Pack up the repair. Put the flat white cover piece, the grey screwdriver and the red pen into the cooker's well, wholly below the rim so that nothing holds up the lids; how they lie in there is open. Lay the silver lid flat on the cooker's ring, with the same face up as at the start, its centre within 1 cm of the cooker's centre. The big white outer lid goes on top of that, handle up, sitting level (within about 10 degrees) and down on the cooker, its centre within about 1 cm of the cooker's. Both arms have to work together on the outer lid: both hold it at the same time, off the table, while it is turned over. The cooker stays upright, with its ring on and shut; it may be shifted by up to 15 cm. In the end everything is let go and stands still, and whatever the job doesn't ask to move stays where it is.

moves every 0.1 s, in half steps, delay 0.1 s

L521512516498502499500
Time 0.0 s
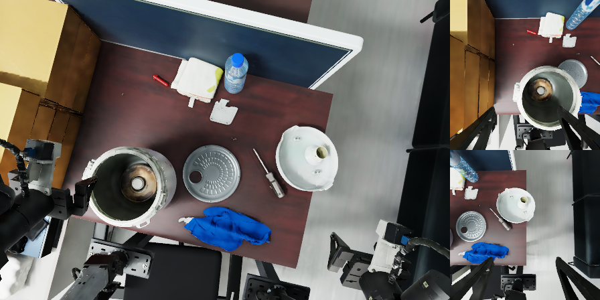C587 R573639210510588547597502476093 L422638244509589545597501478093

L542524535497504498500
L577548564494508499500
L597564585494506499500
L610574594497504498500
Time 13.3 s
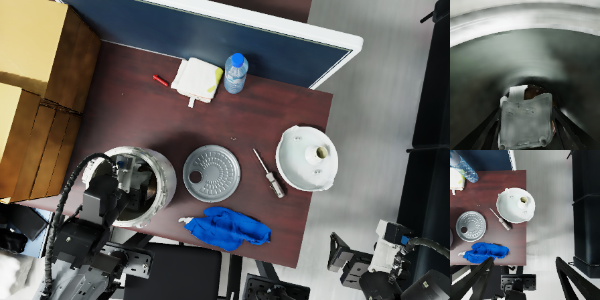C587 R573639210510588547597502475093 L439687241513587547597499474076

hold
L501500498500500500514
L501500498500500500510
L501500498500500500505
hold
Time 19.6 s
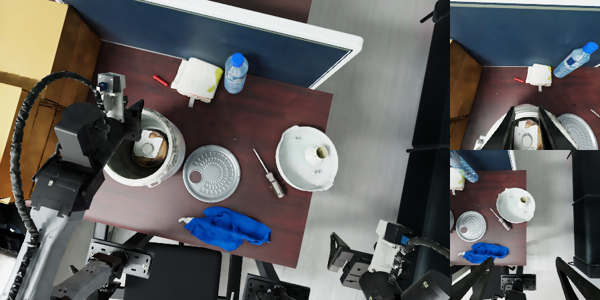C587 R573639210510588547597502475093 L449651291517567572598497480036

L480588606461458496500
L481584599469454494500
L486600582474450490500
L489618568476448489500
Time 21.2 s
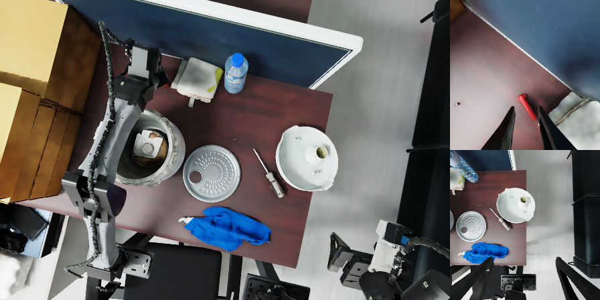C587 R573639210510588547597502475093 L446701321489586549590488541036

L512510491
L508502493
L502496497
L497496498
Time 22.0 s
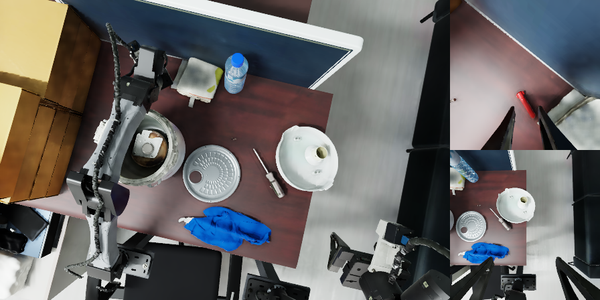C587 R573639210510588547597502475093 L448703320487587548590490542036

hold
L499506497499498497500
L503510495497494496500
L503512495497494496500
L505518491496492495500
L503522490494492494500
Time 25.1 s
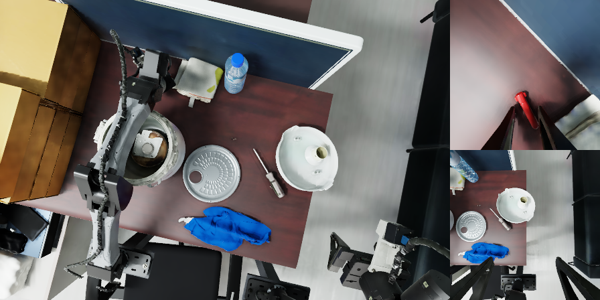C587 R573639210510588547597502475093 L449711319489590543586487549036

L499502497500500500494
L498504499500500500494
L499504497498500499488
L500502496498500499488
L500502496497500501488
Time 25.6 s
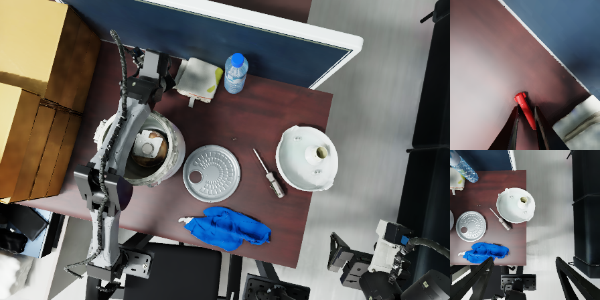C587 R573639210510588547597502475093 L449711319489590543586487549023

L500502496497500501489
L497502496499500502490
L497500496499500502493
L497500496499500502494
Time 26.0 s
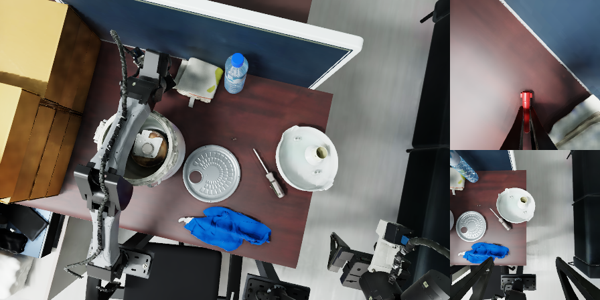C587 R573639210510588547597502475093 L450711319489590543586487549010

L497500496497500501495
L497500496497500501495
L497500496499500502504
hold
hold
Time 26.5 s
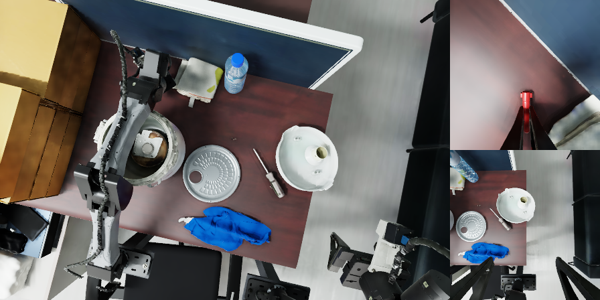C587 R573639210510588547597502475093 L450711319489590543586487549010

L497500496
L497500496
L497500496
L497500498
L497500498
L497472496503500504500
L500442496508498507500
L492394502512508507500
L486346513515516506500
L481298517521526503500
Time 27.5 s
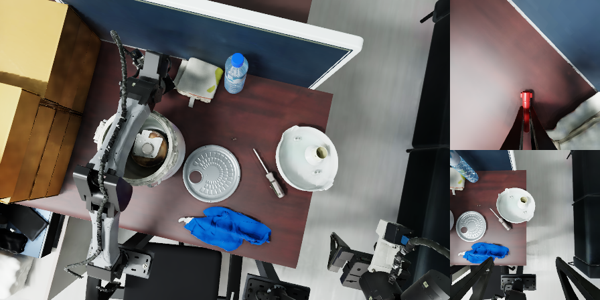C587 R573639210510588547597502475093 L448710316486591540587492549010

L481260521529534498500
L472252493529536498500
L468260471526536499500
L479286435521536503500
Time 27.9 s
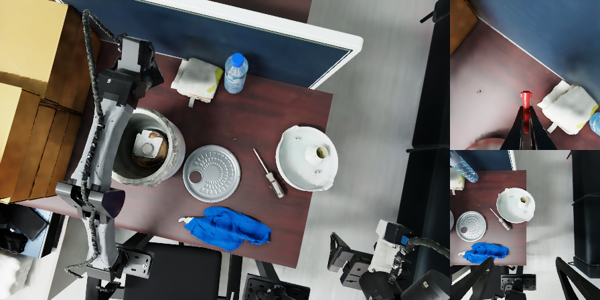C587 R573639210510588547597502475093 L444681315492588547593490534010

L493312411516536504500
L504356383508534507500
L513378372508530507500
L516410358508528507500
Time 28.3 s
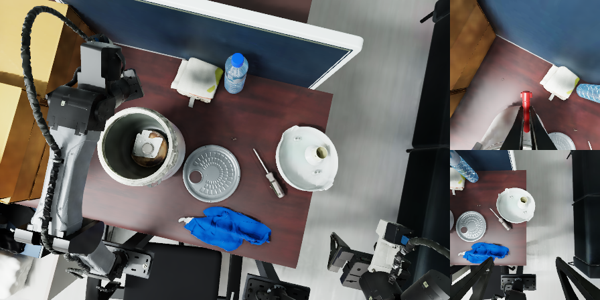C587 R573639210510588547597502475093 L440662297494589546598495522010

L526428356509528505500
L526444377511526504500
L520452403517520503500
L514460439518516501500
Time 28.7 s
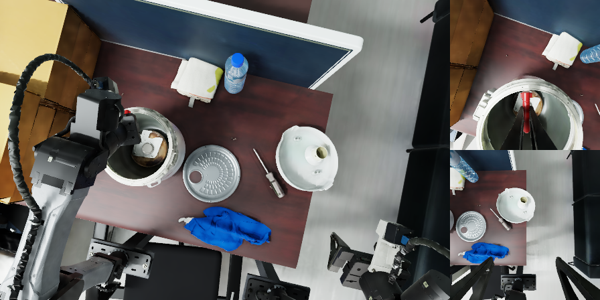C587 R573639210510588547597502475093 L443659274496591541599500510010

L512462463519512499500
L510456494523508497500
L510454510523504497500
L509452521524504495500
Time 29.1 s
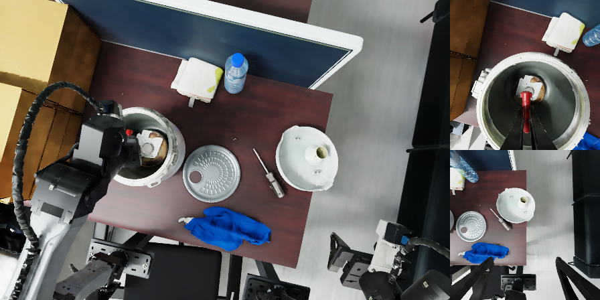C587 R573639210510588547597502475093 L443661264496592539600502505010

L510450524524502495500
L510450524524502495500
L511452522524502495500
L510454519522502494500
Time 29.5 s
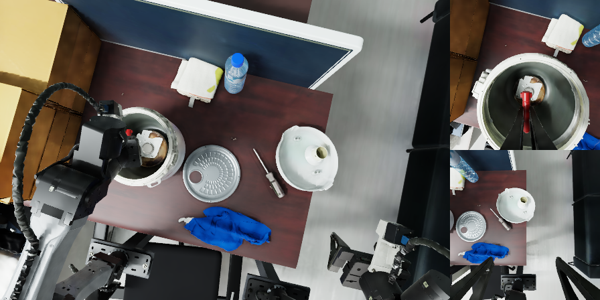C587 R573639210510588547597502475093 L443660264496591541600502505010

L507462516516502495500
L503476511509502496500
L502490508
hold
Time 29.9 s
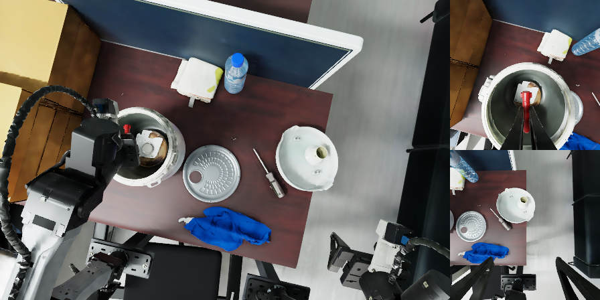C587 R573639210510588547597502475093 L444655266499587548600500504010

hold
hold
L501530498
L502558497500500500500
L500610496
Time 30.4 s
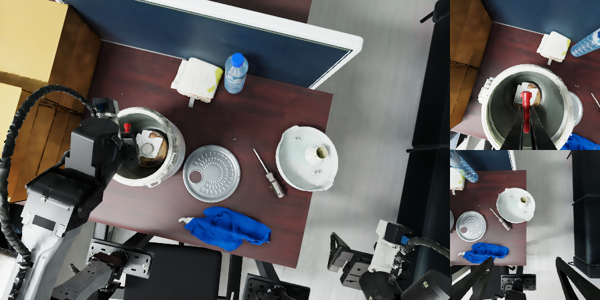C587 R573639210510588547597502475093 L444656267499587549600500503010

L499640497
L502636505
L506616515506498497500
L509578521512498495500
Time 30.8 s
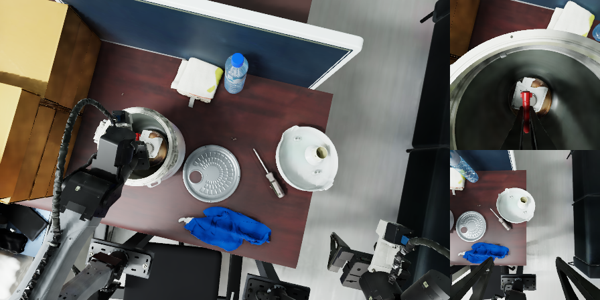C587 R573639210510588547597502475093 L443677264497589545600502503010

L509560521509498496500
L506542515
L503532506
L500528500
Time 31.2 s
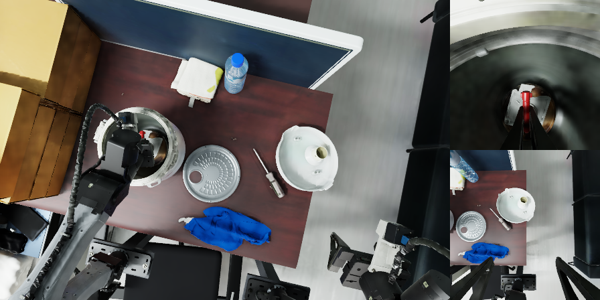C587 R573639210510588547597502475093 L444684267499587550600499503010

L498530495
L497532489492498502500
L495532488492498502500
L497528489492498502500
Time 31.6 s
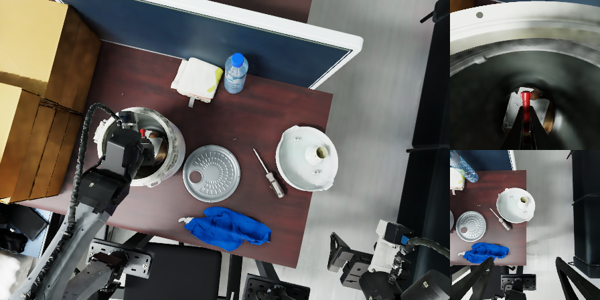C587 R573639210510588547597502475093 L444684267499586551600499503010

L498518492
L499506497
hold
hold
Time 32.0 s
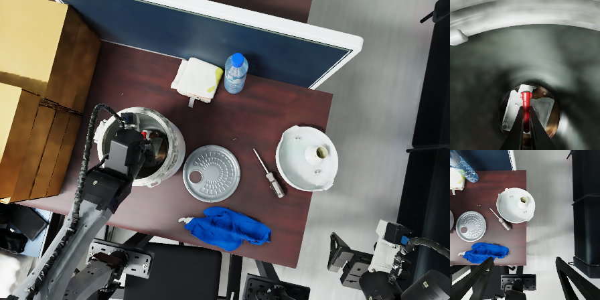C587 R573639210510588547597502475093 L444687266498588548600500504010

hold
L500500500500500500515
L500500500500500500515
L500500500500500500510
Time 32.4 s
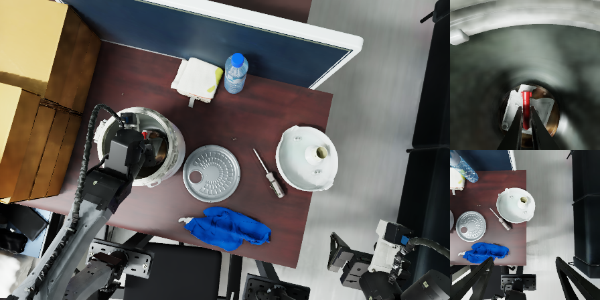C587 R573639210510588547597502475093 L444687266498588548600500504019

hold
hold
hold
L500472500
L500442500
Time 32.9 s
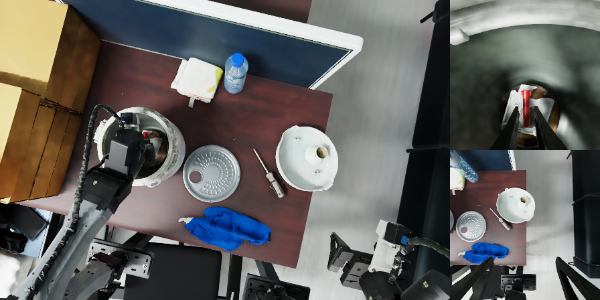C587 R573639210510588547597502475093 L444687266498588548600500504024

L500392500
L501350503
L516338495502500497500
L529348484498500495500
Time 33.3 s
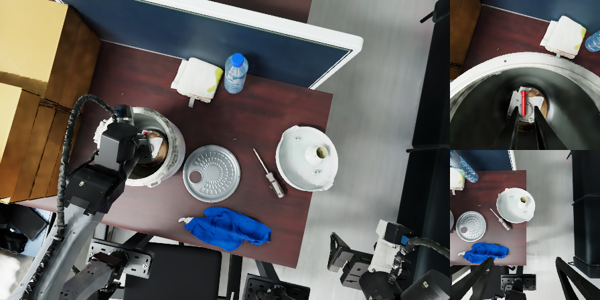C587 R573639210510588547597502475093 L445671269499586551600498504024

L572402474492498489500
L607450473487494483500
L632500473480490479500
L639516477479484477500
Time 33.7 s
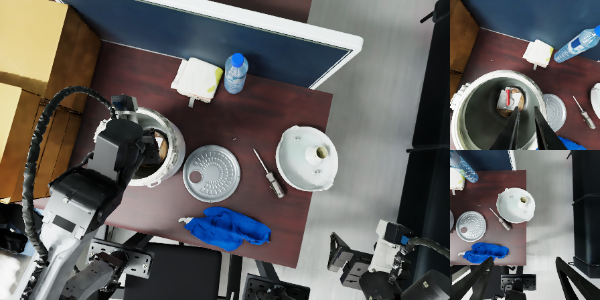C587 R573639210510588547597502475093 L460653269507584553599490502024

L636524478481478476500
L635528480482474474500
L631544475481472476500
L627556475481470478500
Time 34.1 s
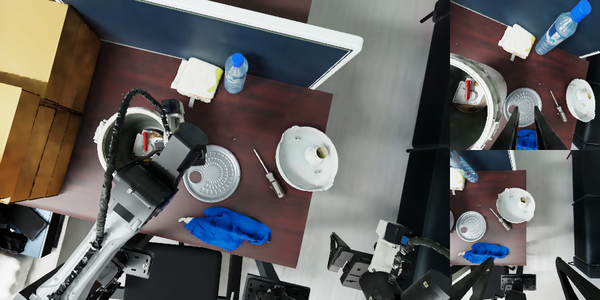C587 R573639210510588547597502475093 L486658266515587546597479508024

L618572470479470481500
L616578469478468483500
L610586468478468483500
L606592466479466484500
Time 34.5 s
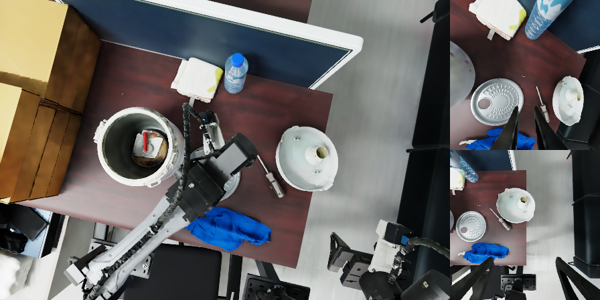C587 R573639210510588547597502475093 L506671260516591539594474522024

L599600462479466484500
L599602462480464482500
L588592467482468483500
L576580472485470482500
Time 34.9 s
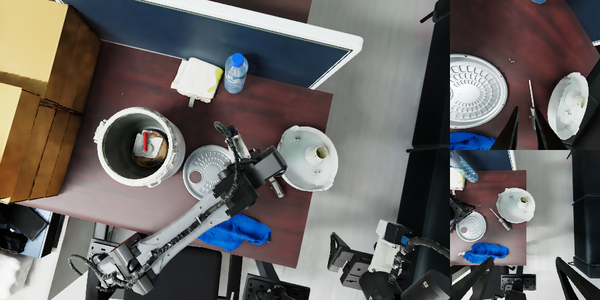C587 R573639210510588547597502475093 L522689253515594532588473538024

L556556481488476484500
L542538487492480486500
L528518495494486490500
L517504498495492493500
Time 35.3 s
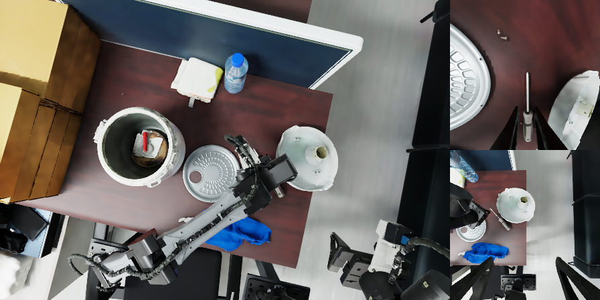C587 R573639210510588547597502475093 L531700250516594529582471549024

L509500500496496495500
L505498498
hold
hold
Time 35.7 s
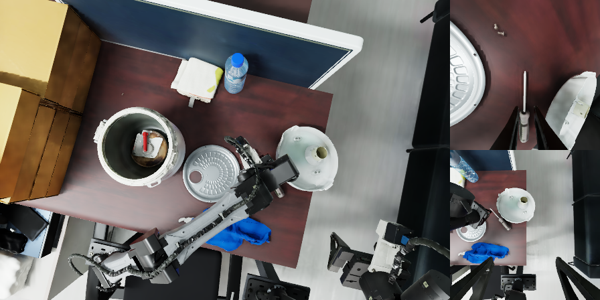C587 R573639210510588547597502475093 L532700250518594529580469551024

hold
L497506498
L495506497
L494504499
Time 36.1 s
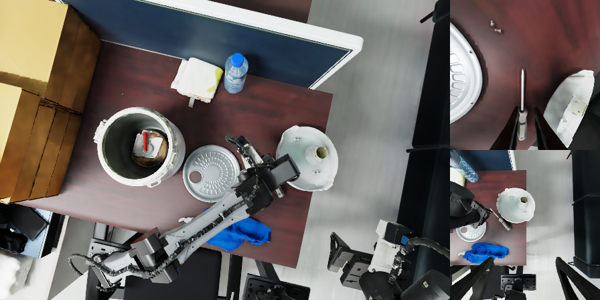C587 R573639210510588547597502475093 L533700250519594528580468551024

L496502500
hold
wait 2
L508512502503502495500
L519522504507504492500
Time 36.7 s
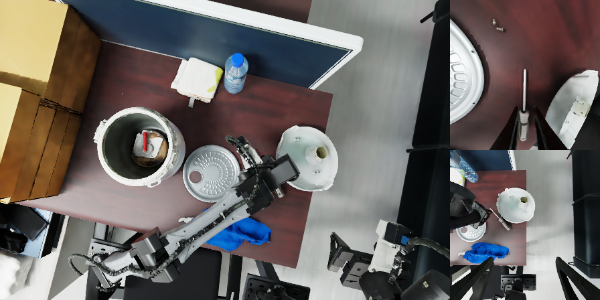C587 R573639210510588547597502475093 L533700249518594527580469552024

L521532503506504490500
L524526507508504486500
L522518506509504489500
L520512505508504491500
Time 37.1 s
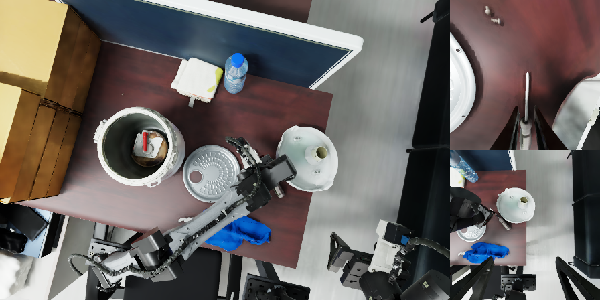C587 R573639210510588547597502475093 L533707249520594528580468551024

L519504504508504491500
L515510502506504494500
L508508498504504497500
L510500499505504496500
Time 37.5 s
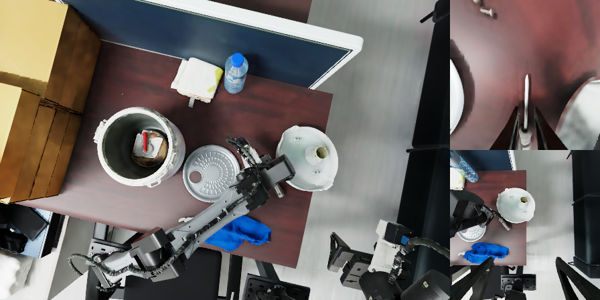C587 R573639210510588547597502475093 L535709250522593529579465551024

L508500498
L506500497
L506498497
L505498498
